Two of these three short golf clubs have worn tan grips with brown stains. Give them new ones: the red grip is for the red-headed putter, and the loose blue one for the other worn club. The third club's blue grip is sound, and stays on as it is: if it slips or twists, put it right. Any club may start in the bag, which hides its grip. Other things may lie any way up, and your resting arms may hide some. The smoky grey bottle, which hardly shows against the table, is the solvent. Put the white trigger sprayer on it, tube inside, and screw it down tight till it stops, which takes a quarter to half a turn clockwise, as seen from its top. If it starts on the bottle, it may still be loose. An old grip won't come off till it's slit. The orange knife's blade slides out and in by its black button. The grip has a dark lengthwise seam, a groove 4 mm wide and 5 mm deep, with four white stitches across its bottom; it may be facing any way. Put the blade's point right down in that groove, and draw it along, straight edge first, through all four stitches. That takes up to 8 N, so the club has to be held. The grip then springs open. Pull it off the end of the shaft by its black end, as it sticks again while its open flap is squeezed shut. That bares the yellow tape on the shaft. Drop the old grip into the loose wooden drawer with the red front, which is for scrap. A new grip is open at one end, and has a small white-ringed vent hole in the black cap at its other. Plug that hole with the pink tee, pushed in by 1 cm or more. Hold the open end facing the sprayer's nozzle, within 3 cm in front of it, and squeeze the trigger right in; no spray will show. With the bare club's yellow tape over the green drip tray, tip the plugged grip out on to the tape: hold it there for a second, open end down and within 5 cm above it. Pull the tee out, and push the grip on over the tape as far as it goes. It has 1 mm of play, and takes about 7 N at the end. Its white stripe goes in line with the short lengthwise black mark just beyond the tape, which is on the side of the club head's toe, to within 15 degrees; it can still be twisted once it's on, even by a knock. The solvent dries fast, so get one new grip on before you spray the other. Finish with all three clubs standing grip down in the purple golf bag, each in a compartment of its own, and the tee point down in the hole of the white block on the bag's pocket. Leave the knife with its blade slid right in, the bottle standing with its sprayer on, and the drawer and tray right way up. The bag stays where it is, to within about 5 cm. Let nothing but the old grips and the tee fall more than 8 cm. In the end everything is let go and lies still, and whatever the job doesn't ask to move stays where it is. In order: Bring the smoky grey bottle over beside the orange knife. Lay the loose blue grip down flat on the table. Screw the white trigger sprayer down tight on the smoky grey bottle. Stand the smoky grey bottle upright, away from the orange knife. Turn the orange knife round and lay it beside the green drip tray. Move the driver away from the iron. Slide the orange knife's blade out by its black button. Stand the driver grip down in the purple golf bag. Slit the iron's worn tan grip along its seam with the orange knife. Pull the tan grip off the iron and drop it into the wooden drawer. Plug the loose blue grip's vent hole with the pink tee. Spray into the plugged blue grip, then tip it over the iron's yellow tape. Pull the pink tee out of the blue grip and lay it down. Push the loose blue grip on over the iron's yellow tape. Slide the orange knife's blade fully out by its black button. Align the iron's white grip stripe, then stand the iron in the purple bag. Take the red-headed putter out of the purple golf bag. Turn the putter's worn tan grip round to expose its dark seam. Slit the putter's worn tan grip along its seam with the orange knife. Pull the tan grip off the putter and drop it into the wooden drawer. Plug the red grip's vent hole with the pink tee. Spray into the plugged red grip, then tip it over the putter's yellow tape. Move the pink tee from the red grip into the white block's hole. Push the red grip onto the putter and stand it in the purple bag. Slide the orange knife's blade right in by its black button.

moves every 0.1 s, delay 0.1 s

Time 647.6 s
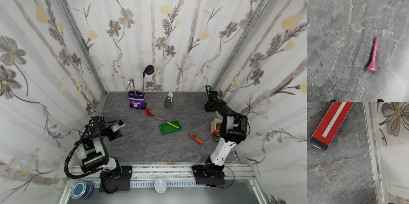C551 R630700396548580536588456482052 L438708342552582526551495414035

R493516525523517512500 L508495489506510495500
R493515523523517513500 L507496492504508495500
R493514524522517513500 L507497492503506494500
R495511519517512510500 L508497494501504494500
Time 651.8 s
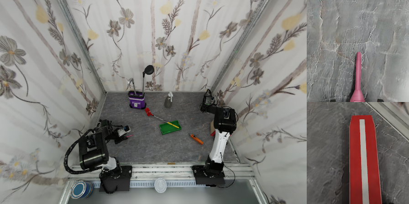C551 R630720417543572554578501437052 L448719342556578527540503408035

R511498511 L510510504498499497500
R512499509 L510510504498499497500
R511499508 L509509503498499497500
R509499506 L506508503498499497500
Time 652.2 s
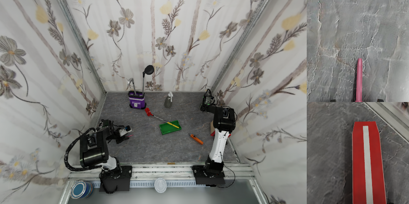C551 R631721419543571555578501437052 L450721343557578527540503408035

R508499504 L505506502498499497500
R507499503 L505504501498499498500
R507499502 L505504500498499497500
R507499502 L505504499498500497500
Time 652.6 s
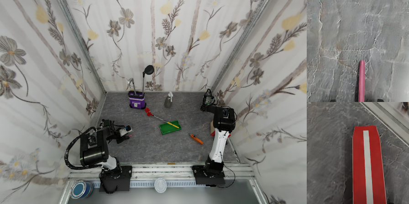C551 R631721419543571556578501438052 L450722344557578528540503409035

R507499502 L504503500498500498500
R507499502 L504503500498500498500
R507499502 L504503500498500498500
R507499502 L504503500498500498500
R506499501 L504503499498500498500
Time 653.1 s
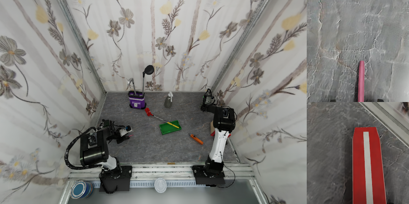C551 R632721420543571556578501438052 L450722344557578528540503409035

R503499500 L504503500498500498500
L504503499498500498500
L504503499498500498500
L504503499498500498500
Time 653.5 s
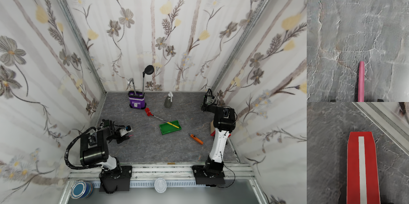C551 R633721420544571556578500438052 L450722344557578528540503409035

L504503499498500498500
L503503499498500498500
L503502499
L502501500
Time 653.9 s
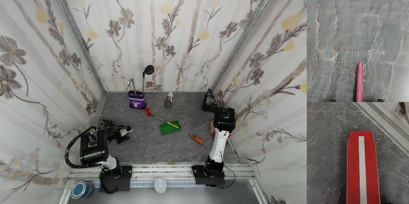C551 R633721420544571555578500438052 L451722343557578527540502409035

hold
hold
R500499501501500500460
R500499501501500500460
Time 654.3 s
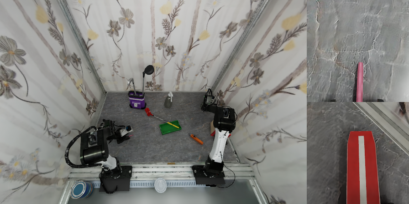C551 R633721420544571555578500438034 L451722343557578527540502409035

R500500500501500500467
R500500500500500501474
R500500500500500501474
R499500500500500501474
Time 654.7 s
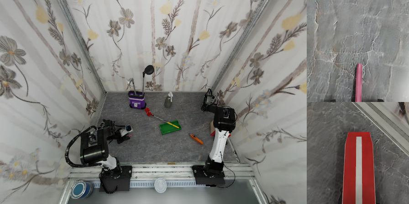C551 R633721420544571555578500438027 L451722343558577526540501409035

L500499500500500500464
L500499500500500500464
L500499500500500500486
L500499500500500500487
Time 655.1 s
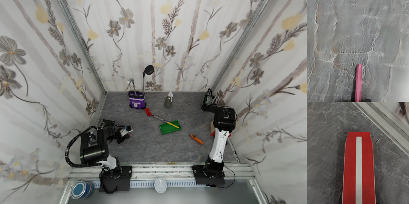C551 R633721420543571555578500438027 L451722343558577526540501409014

L500499500500500500487
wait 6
R497480500502500500490 L501479502
R494460501503500500490 L502458503500499501490
R482453504507498502490 L508457513502496503490
R473446509512497503490 L515468520503492504490
R464445515517496503490 L519486520499489504490
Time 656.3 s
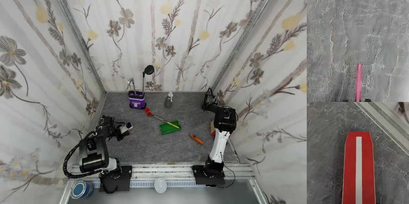C551 R630715420541572556579503439027 L455710347558576530540505409014

R459451513518495504490 L519494525501485503490
R460458510518496505490 L519492534506481503490
R462459510519496506490 L522489540510479502490
R475462510517498504490 L512491533509482501490
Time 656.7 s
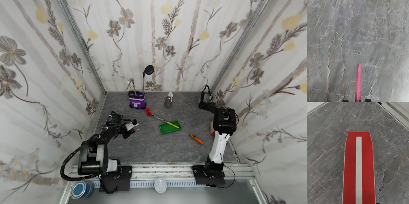C551 R616708422533567566582513445027 L466710351555577532548503412014

R474457509518498505490 L512487532510482498490
R471454508520497505490 L514482531511482496490
R463451506521496506490 L523478531512482494490
R471455507518497505490 L516480528512485495490
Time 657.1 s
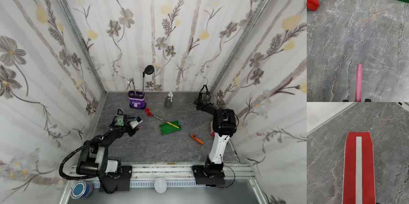C551 R607703423527562574583523450027 L474708355553574541558503418014

R470454507519496506490 L514477527512485493490
R470454504519496507490 L515475524512484491490
R464452501520495508490 L522471524512485489490
R472456502518497506490 L516473521512488491490
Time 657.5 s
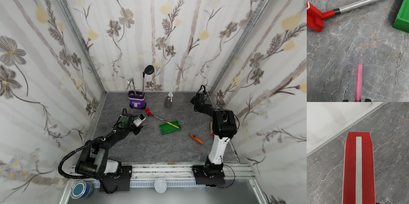C551 R597697423520556581584533457027 L481704358555568548565501424014

R470453501519496507490 L514471521512487489490
R470452498519496508490 L515470518511487487490
R466451495519495509490 L521466516511487485490
R472454498518496507490 L515469516511489488490
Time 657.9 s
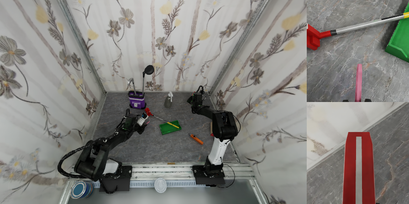C551 R587691422512549586584542464027 L489700359559561554570496428014

R471453496518495508490 L513467516511488487490
R471453493518495509490 L514466513510488486490
R466451489519494511490 L519463510510489483490
R473454492517495509490 L512467512510490486490
